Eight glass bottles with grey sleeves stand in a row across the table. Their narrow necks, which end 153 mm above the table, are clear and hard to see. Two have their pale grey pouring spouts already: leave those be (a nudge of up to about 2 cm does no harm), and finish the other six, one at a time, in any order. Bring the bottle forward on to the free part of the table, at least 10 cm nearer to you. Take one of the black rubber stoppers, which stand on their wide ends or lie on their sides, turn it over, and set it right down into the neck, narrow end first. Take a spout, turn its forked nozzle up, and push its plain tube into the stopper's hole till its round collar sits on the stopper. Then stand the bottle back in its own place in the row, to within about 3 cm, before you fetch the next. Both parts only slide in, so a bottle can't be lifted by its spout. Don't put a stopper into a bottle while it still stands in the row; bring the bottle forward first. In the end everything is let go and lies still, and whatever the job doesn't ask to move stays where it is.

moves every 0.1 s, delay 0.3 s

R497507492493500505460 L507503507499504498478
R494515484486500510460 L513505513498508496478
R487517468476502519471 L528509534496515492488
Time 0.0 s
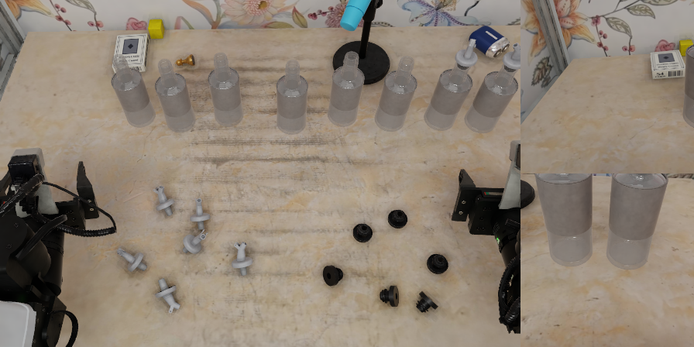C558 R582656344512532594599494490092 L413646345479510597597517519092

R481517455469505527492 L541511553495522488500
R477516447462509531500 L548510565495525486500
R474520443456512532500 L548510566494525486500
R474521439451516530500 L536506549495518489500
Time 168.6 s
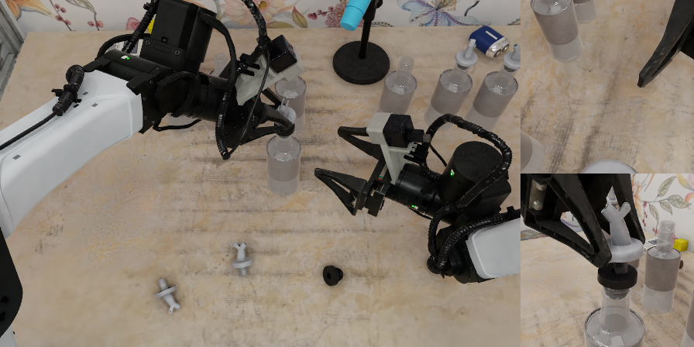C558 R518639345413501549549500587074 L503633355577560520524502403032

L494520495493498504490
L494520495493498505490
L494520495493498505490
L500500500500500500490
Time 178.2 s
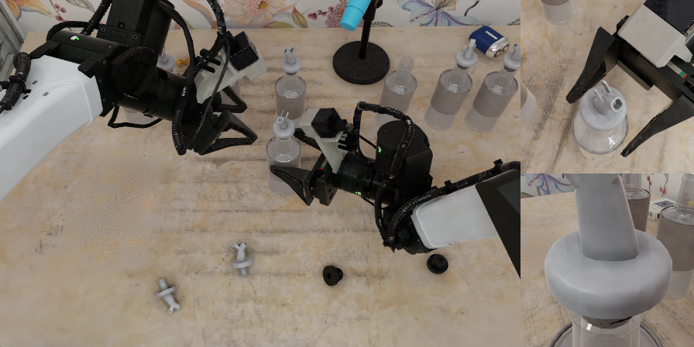C558 R502653355414517549549499587062 L490629350574566515525494403055

R500502500500500500481 L500503501
R501502500500500500481 L500505500
R501502500 L500505500
R501502500 L500505500
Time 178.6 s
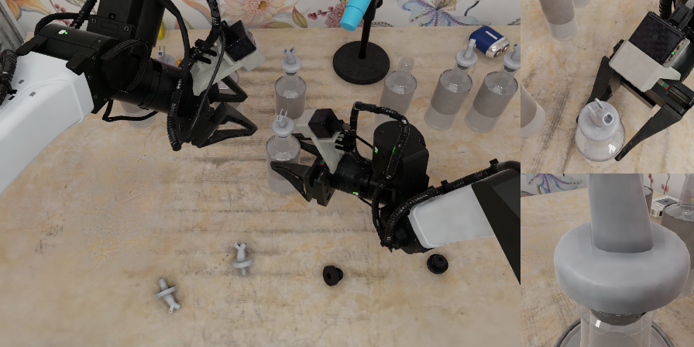C558 R501653355414518548549500587053 L491624350575564517524498403055

L500504501
L500504501
R501502499 L500504501
R501502499 L500504501
R500502499 L500504501
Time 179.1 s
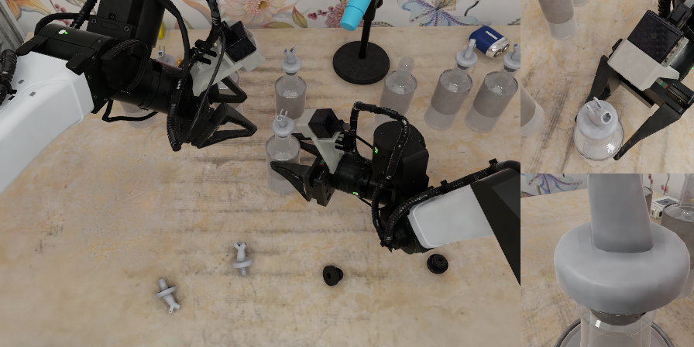C558 R501653355414517548549500587053 L491624350575564517524498403055

R500502499 L500504501
L499504501
L500503501
L500503501
L500502501
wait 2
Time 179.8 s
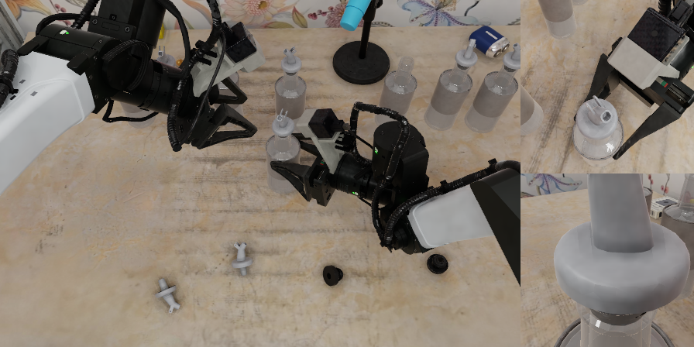C558 R501653355414517549549500587053 L491625350575564517524497403055

hold
R501488502501501500490 L497495514507493501515
R502475504502502501490 L495491528514486501515
R510471512503511501490 L488490540522472501508
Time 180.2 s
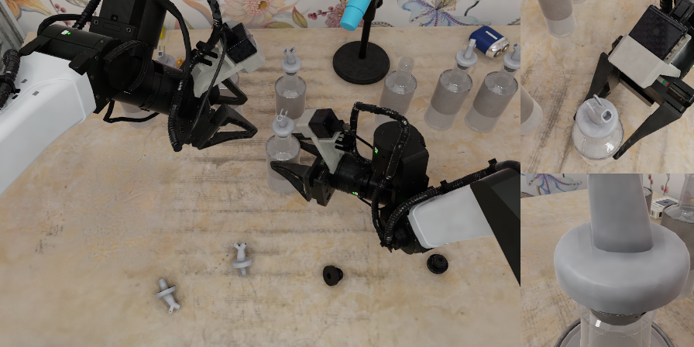C558 R501653355414517549549500587053 L491625350575564516524497403055

R518467520503520501490 L481488545527461500500
R534467529504534502490 L477486542529453494500
R547466536505545503490 L476481543532449488500
R555466538506552504490 L473482540532448480500
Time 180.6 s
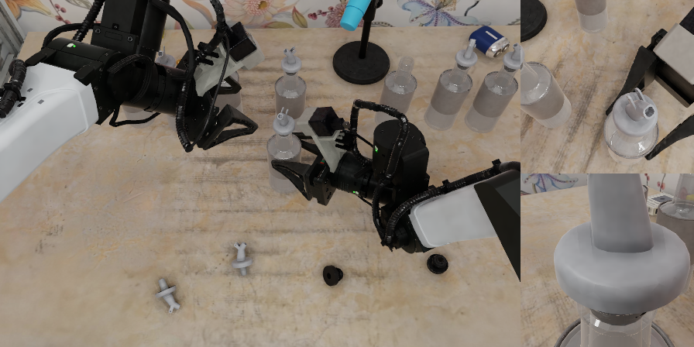C558 R502653356417519552553500585053 L489629356569565532537506407069

R559466539507555506490 L471481537533449475500
R559468538507554507490 L470479531533452469500
R558469536508553507490 L470478527533454465500
R545470543508543507490 L473490523529459466500
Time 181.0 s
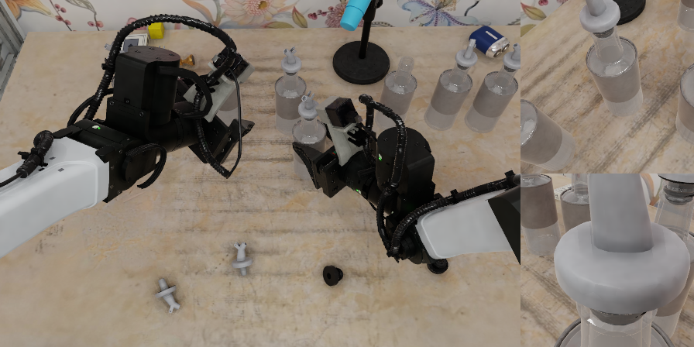C558 R512653362438523575577499564053 L484636362552556565567520429069

R530472552509534507490 L474501517525464468500
R514471557510520507490 L480508510516474478500
R504471555510510507490 L485513504507483487500
R503475540509505506490 L488501501505490492500
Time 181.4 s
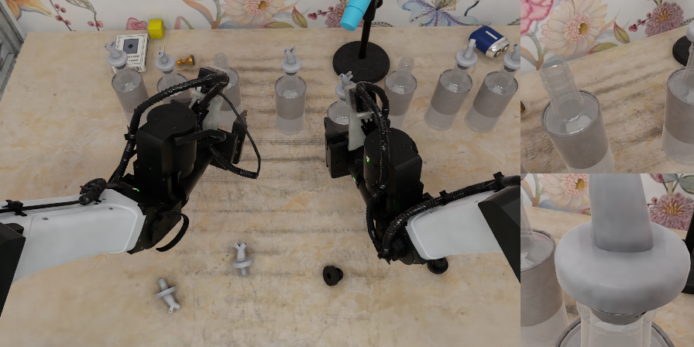C558 R527653371480523595598497522053 L479642369529530591593514466069

R504480528509504506490 L492494499505493494500
R503485514507503505490 L494493499504495496500
R501489508506502504490 L494495498503496497500
R502494505503501503490 L495497498502497498500
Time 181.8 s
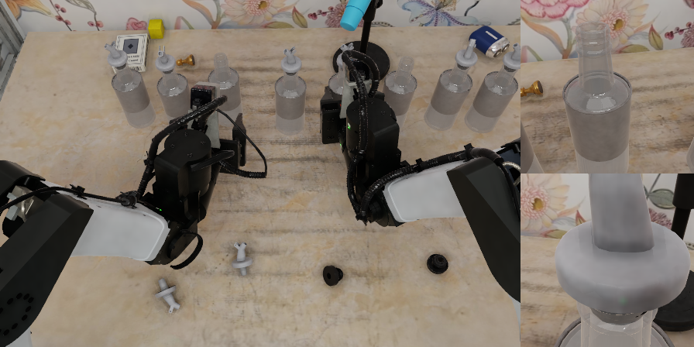C558 R529653387494519598600497507053 L476650372514521597599503485069

R502500504500501501490 L495497498502497498500
R502500503 L496498498502497498500
R502500503 L497498498
R502500503 L499499499
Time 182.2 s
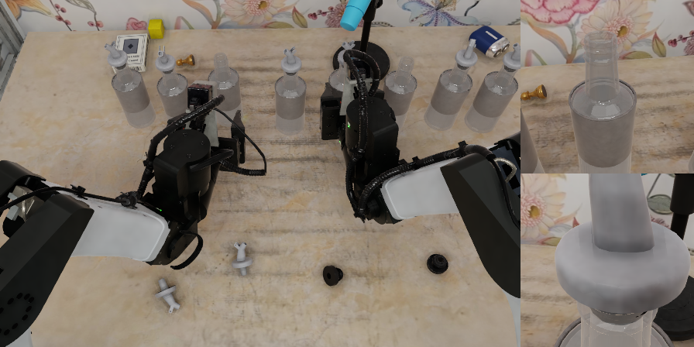C558 R529653389494517598600499506053 L475649372513519597599501487069

R502499503
R503499503
R502500503
R502500503
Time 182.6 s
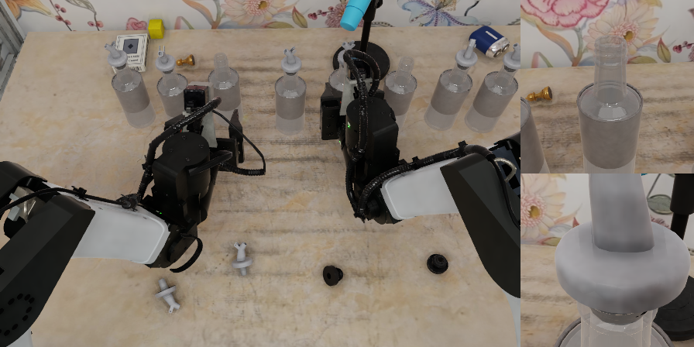C558 R529653389494517598600499506053 L474648372511517598599500489069

R502499502
R502500501
hold
hold
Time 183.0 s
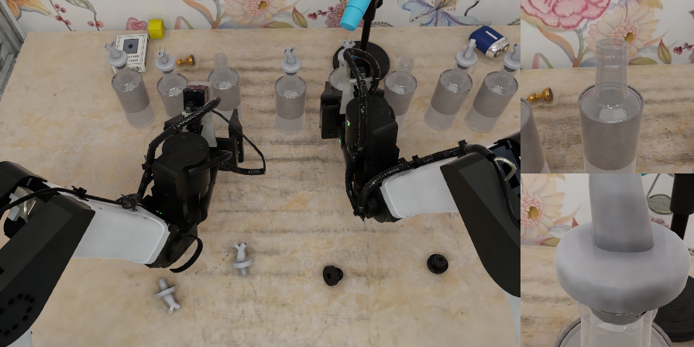C558 R529653389494517598600499506053 L474648372511517598599500489069

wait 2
R501500500500501500516 L502508503
R501500500500501500516 L504515507500502500500
R501499500500500500514 L505519520499502501500
R499493500 L506514532499502501500
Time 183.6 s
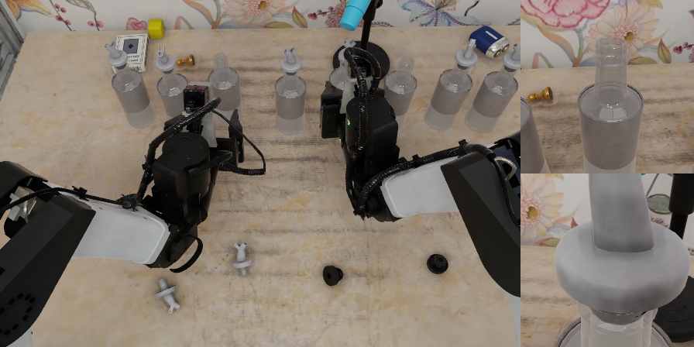C558 R529653390494517598600499506053 L474648372511517598599500489069

R498483493505500503500 L507499543
R499477486506500503500 L504492547
R502477466502500501500 L502492541
R505471450500499500500 L502495535500501501500
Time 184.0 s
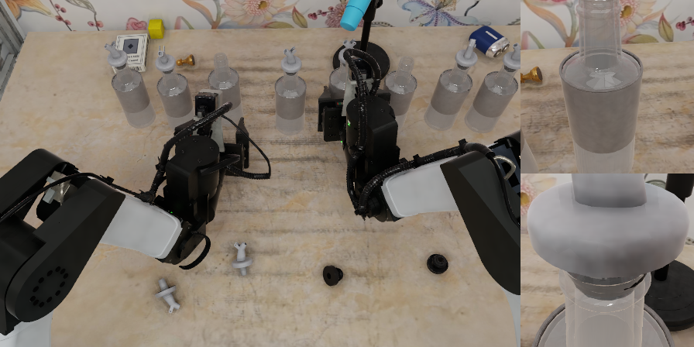C558 R530656389496521598600498505068 L476657376511521597599501488069

R510474437489497495500 L501497523500501501500
R515486431478495491500 L500497517
R524502426465494487466 L499498510
R531520419455493484466 L499497508
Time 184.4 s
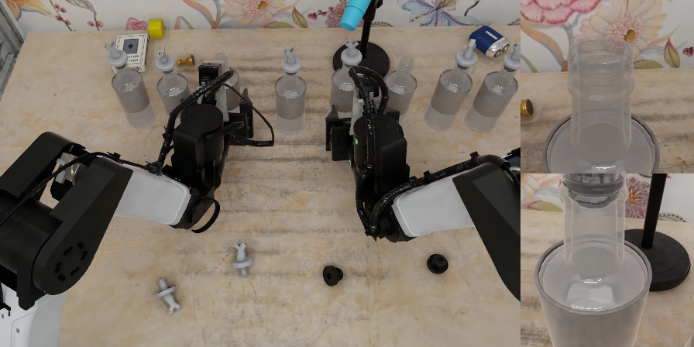C558 R533657378497527596600495505068 L477654389511518598599499489069

R533531415448493484481 L499496507
R535537410444493484500 L499496506
R536530412444495488500 L499496506
R534517413446496491500 L499495506
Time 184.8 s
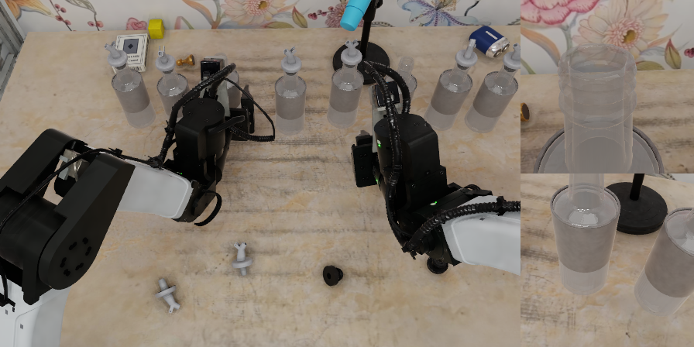C558 R539651359497552585598487512035 L478655390511518598599499489069

R532505416449497496500 L499496505501500501464
R530498417451498498500 L499498504501500501464
R527495426456499500500 L500500501500500501481
R523494434460499502500 L500500500500500501481
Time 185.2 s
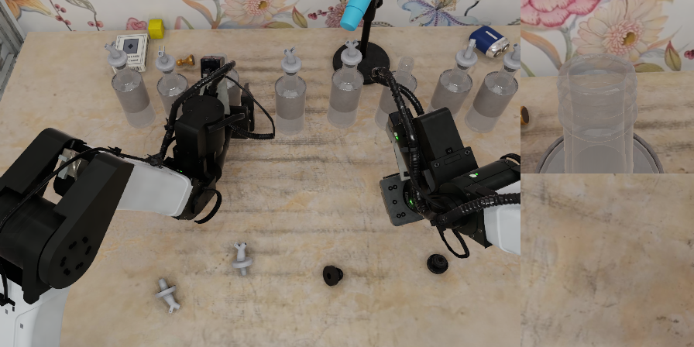C558 R550659338503587549596485522035 L478654391511518598599499488061

R515496453471499502500 L499500500500500501481
R509499470481499502500
R501498481489498502500
R498497488494498502500
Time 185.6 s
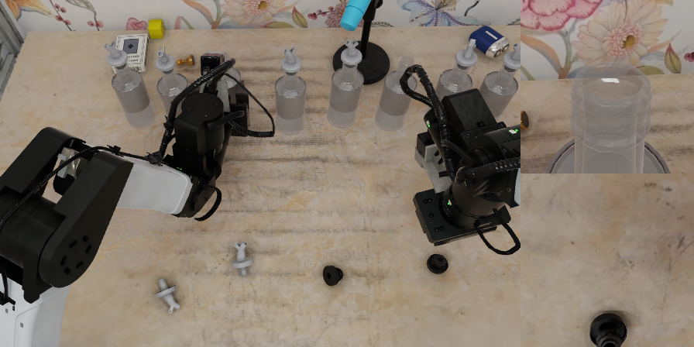C558 R559658321504599512597494522035 L478654392512518598599500488053

R497496492496498502500
R497496493497498502500
R497496494497498502500
R497496494498498502500
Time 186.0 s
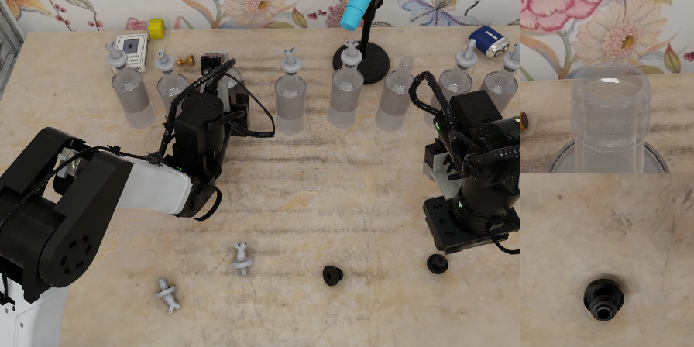C558 R561658317503600502598496521035 L478654392512518598599500488053

R498497495498498502500
R499498496
R499498498
R500498500
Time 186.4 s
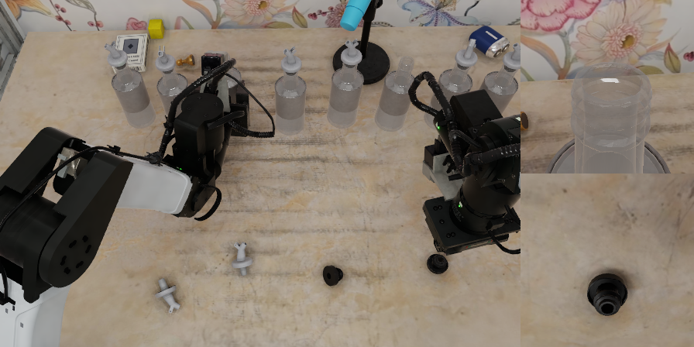C558 R560658316502600500598498522035 L478654392512518598599500488053

R500498501
R500498501
hold
hold
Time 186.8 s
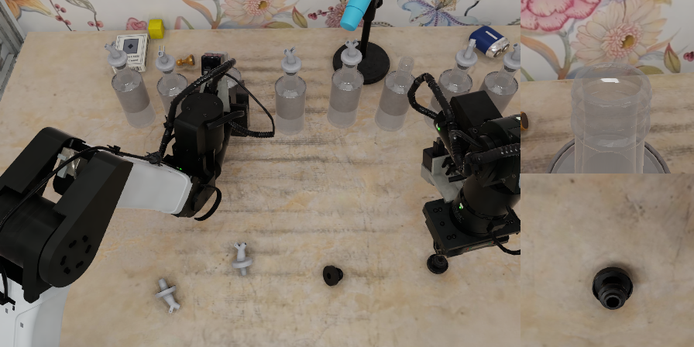C558 R560658315501600499597499523035 L478654392512518598599500487053

hold
R500499503502500500500 L500483501503500498490
R499500504 L500466502506499497490
R498509506504500500500 L503457488507502496490
R498518509505500501500 L505449474508504496490
R499529507504500500500 L518453452508516496490
R499536504 L532458439508527496490
R500536501500500499500 L549466440508540496490
R500534499 L561470446507549496490
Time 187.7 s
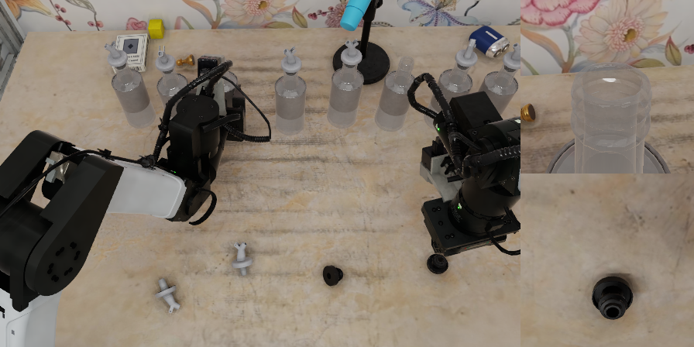C558 R559659317500600501597499523035 L476653387513521597599502486053

R501526498498500499500 L562467454509552495490
R501520496 L561467453509554495490
R501514497 L554468455510551494490
R501513496 L549468456511549494490
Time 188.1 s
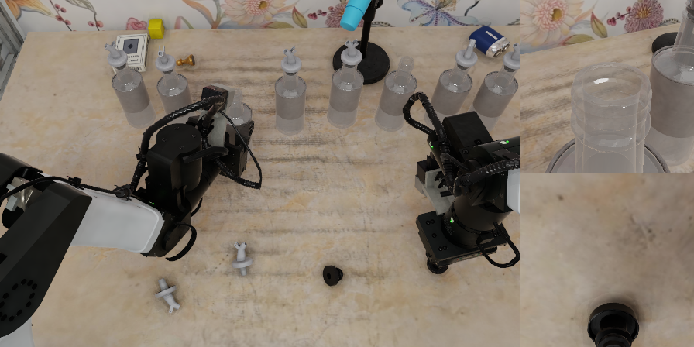C558 R560668316501600501597499523035 L485653370544525586589501454053

R501511496497500499500 L540470466511540493490
R502511496497500499500 L533475476511531493490
R502511495497500499500 L522484488510519494490
R501510496497500499500 L514492495508510495490
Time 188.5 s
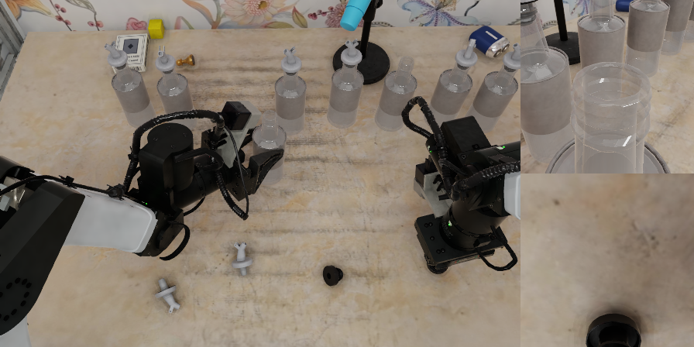C558 R560669316500600502597499523035 L497653360575524561564499423053

R501509496498500499465 L509492499507505495490
R501506497498500499465 L507492500506503496490
R501503498499500499486 L505496499503503497490
R501502498499500499488 L504501499500502499490
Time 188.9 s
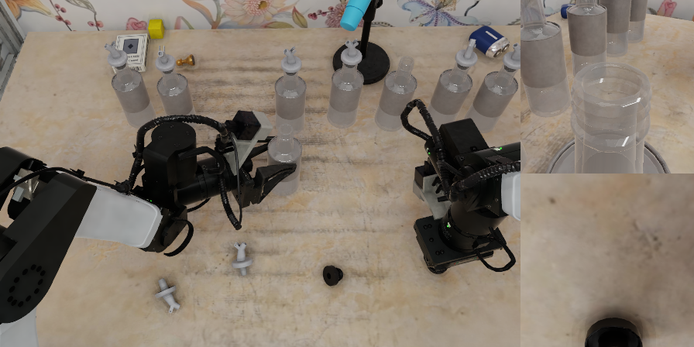C558 R560671316501600500597499523024 L503654354588520544545499411053

R501502498499500499488 L504501499
R500502498499500499488 L504501499
R500502498 L504501499
R500502498 L504501499
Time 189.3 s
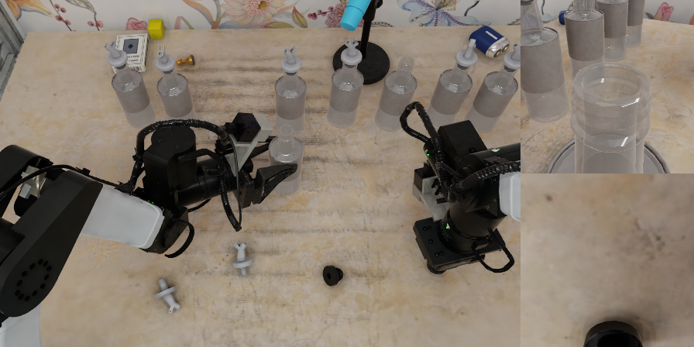C558 R560671316501600500597499523012 L504654354588518543544501410053

R500502499 L503501498
R500502499 L503501498
R500502499 L502501498
R501502499
R501502499
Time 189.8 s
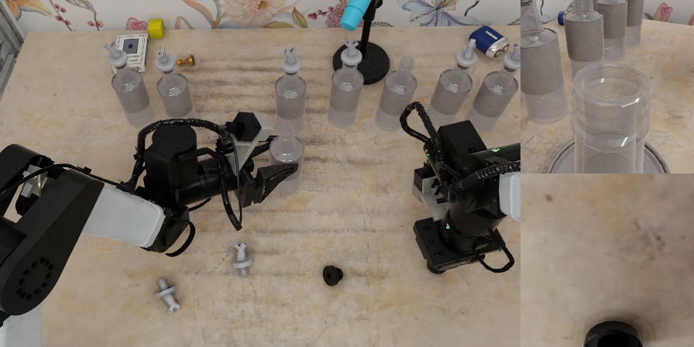C558 R560671316501600500597499523012 L504654354589518543543501410053

R501502499
R500502499
R500502499
R501502499
R499488497500500501490 L500500499500500500523
R498474496501500502490 L500500499500500500523
R484453504512498510490 L500500499500500500518
R471432512523496517490
R451420527540492527490 L494493495501501499500
R437420534549488534490 L487489490501502498500
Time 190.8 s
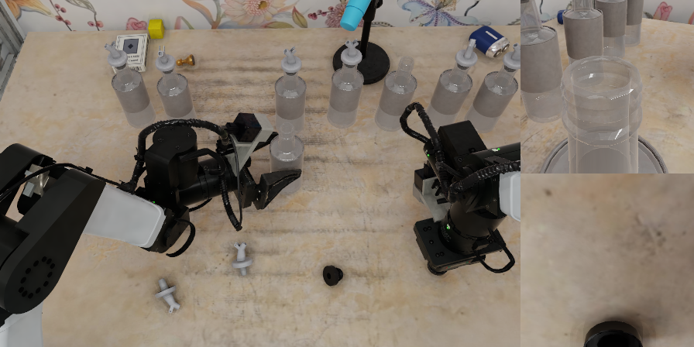C558 R560670315501600499597500523012 L504654354589518542543500410074

R433432527549485536490 L472484480498502495500
R434439519546482536490 L460473475496500492500
R435438515545480535490 L464460474487497485500
R435431515546479536490 L475454473479495479500
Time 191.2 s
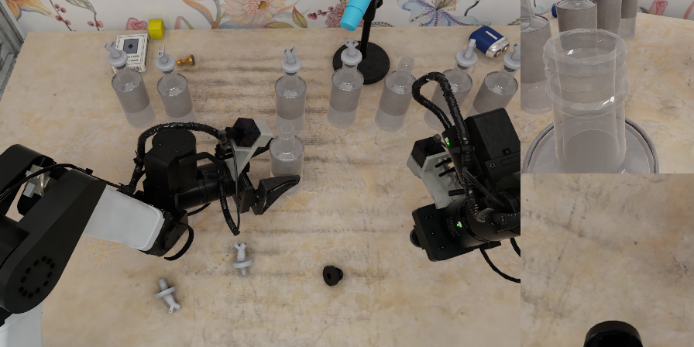C558 R550654318483595527595508531012 L504656353589520541542499409075

R436422512549477537490 L489456471469496474481
R438415508551475538490 L494460468463496471481
R441410502553474537490 L497462468460497471490
R444407496554473537490 L498461467459497470500
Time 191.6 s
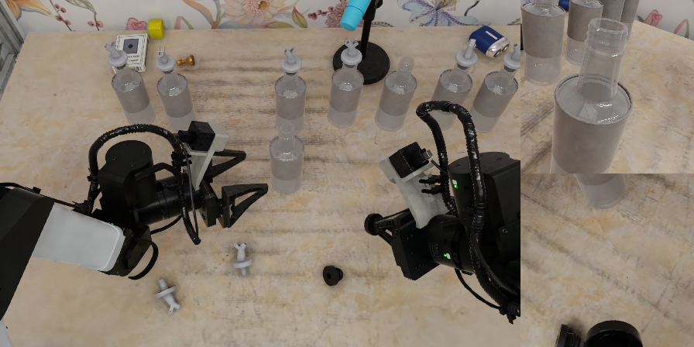C558 R534647319453572551583518552012 L491652345589518542545481413075

R449418494550474533490 L499460466458498470500
R455429491545476529490 L498461466458499471500
R467451494532482520490 L498463467458499472500
R478469495520488512490 L498466467457500472500
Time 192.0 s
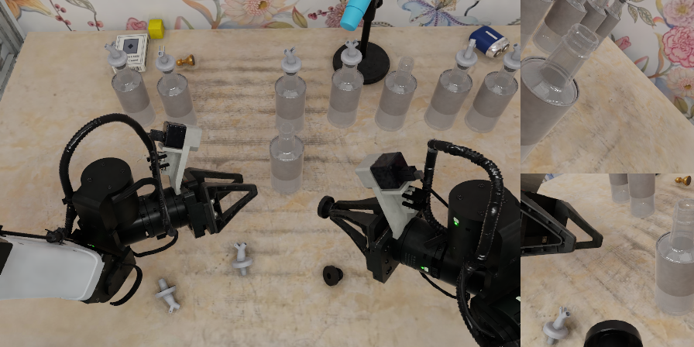C558 R518637320425534557564515575012 L489644335591513540539438432056

R489471496514493509490 L498472468459501475500
R493471496512496507490 L497478471461501478500
R495470496511497506490 L497484479473501485500
R496472497510497506490 L498489486484501491500
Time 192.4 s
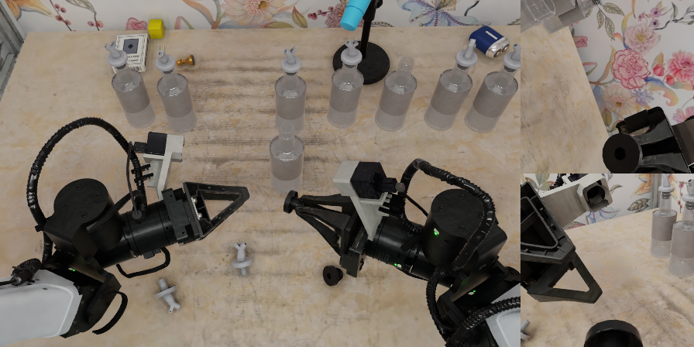C558 R507634321412510547547507588012 L489634324593505537519408465056

R497473497510498505490 L498494493492500495500
R497474498510498505490 L499497495496500498500
R498476499508499505490 L499496496
R498479499507499504490 L499495497
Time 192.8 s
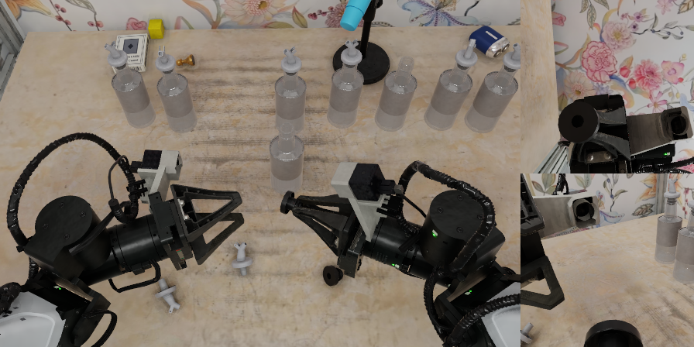C558 R506633321411508545545506589012 L488629317594501535503400495056

R499483500505499503490 L498494497
R499489500503500502490 L498493497
R499497501 L499494497
L499497498
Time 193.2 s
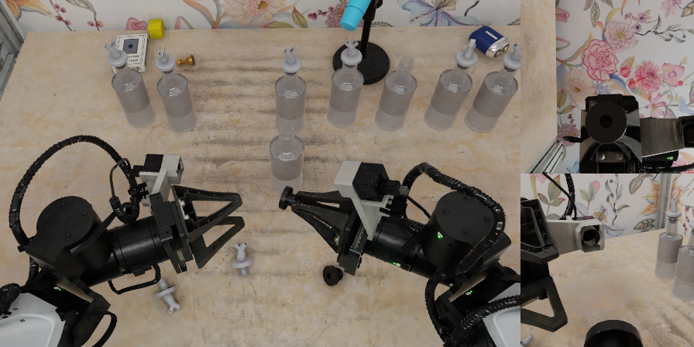C558 R505628320410502544544501590012 L488630317594502534502400501056

R500503501
R501503501
R500503501
R500503501
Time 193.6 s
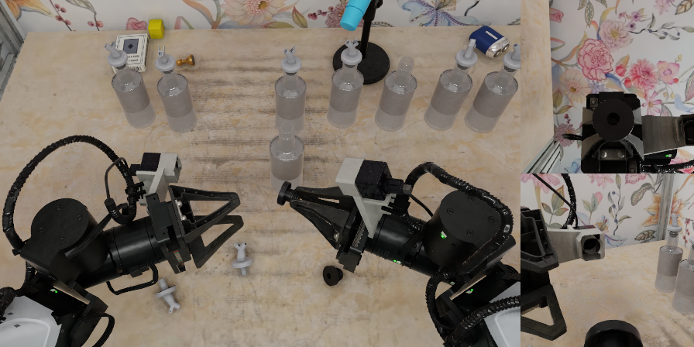C558 R505626320410500543543499590012 L488628316594500534501400499056

R500503501
R500503501
R500503501
R500503501
R500503501 L501498502501499500500
R500503501 L501496503502498500500
R500503500 L510495507502498500500
R500503501 L518494512502497499500
R500503500 L527494517502497499500
R500503500 L531493522502497499500
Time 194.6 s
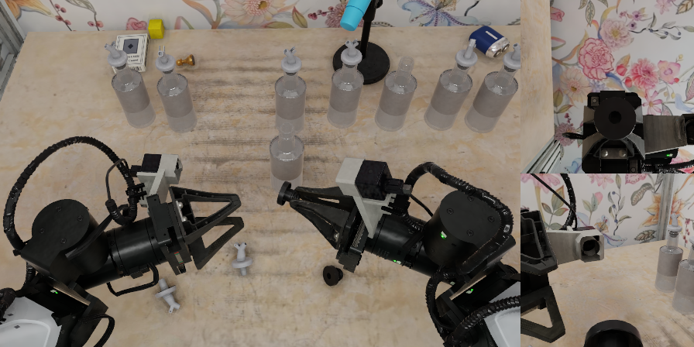C558 R505626320410500543543499590012 L488628316594501534501400499056

R500502500 L528491521503497499500
L524490519504497498500
L517491514504498498500
L512493511504499499500
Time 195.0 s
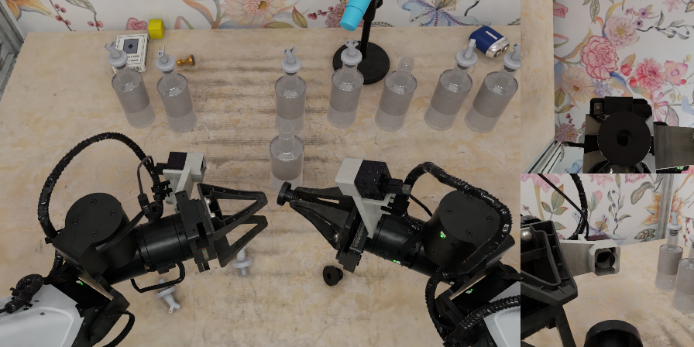C558 R505626320410500543543500590012 L497629317594503533503400501056

L506492509504499498500
L504491508504499498500
L503493508504498499500
L503493507503498499500
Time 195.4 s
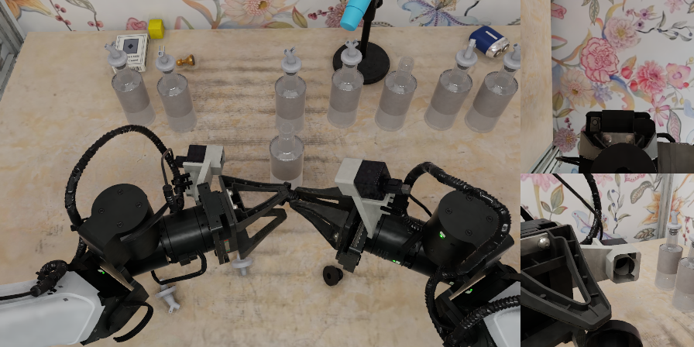C558 R505626320410500544544500590012 L502629319594503533503400501056

L503492507503499499500
L503494506503499499500
L501497504502499499460
L500499502502500500460
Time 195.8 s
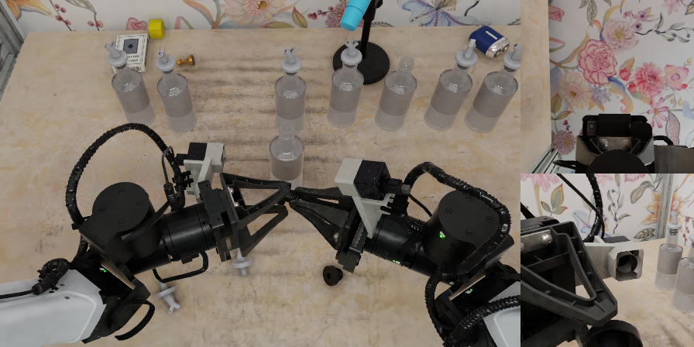C558 R504626320410500544544500590012 L503628320594502534502400500056

L500499500501500500471
L500499500501500500482
L500499500501500500482
L500498500501500500482
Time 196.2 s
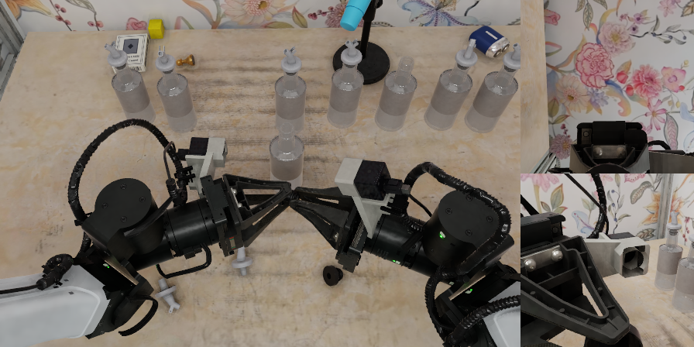C558 R504626320410500544544500590012 L503627321594501535501400499027

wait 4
R500500500500499500524
R501500500500500500524
R500501500500499500520
hold
hold
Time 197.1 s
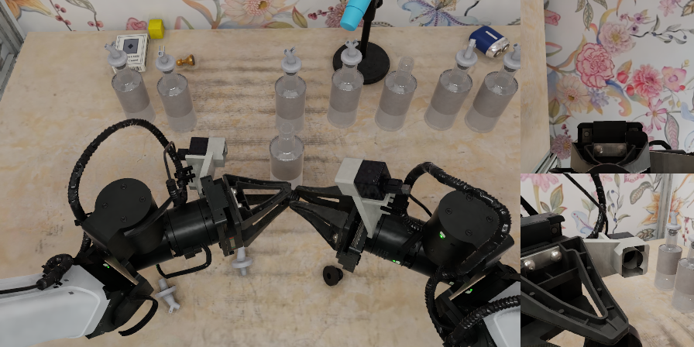C558 R505626320410500544544500590024 L503627321594501535502400497027

R501498500
R505496495501498500500 L493505501500501502490
R510495491502497501500 L487509504501502505490
R520494499506498503540 L486514509508501514490
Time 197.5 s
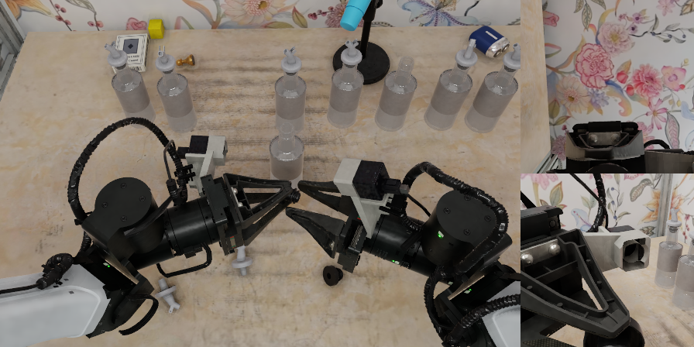C558 R504627320410501544544500590034 L503627321594500535502400496027

R528491508510500504540 L488518513514501523490
R525500533510502504521 L495515514523504531490
R517513550509503503500 L499514516529506537490
R510524560505503501500 L499516516532509541490
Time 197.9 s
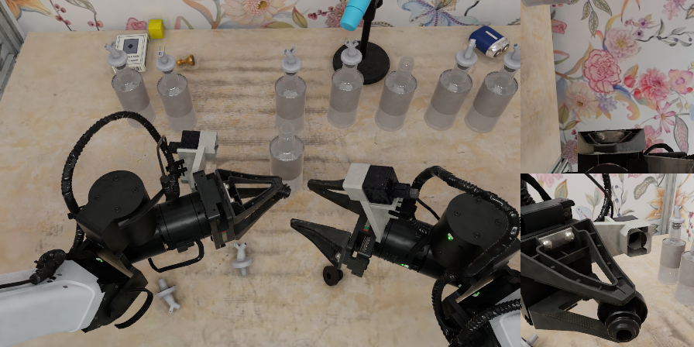C558 R508628320410500543543500590063 L500628325593504536508401492027

R507519562506503502500 L499519516531511543490
R505510545505502502500 L497520516531514543490
R503509531501502500500 L496522517529517543490
R502503514 L495528517527520544490
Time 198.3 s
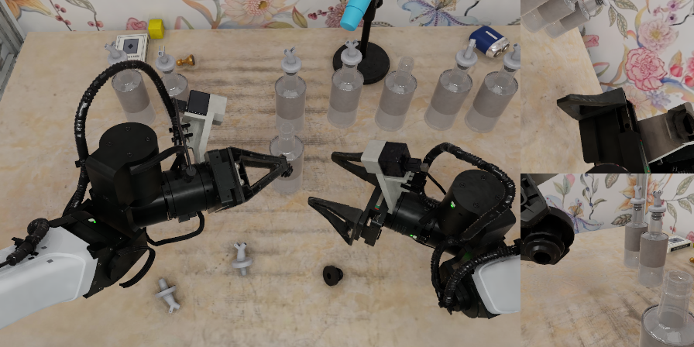C558 R515639336412502548548501588074 L501626331591519536534415459027

R501498507 L494532515525523544490
R501499505 L493530512523526542490
R502500505 L493528511522529541490
R502499505 L494524512519529536490
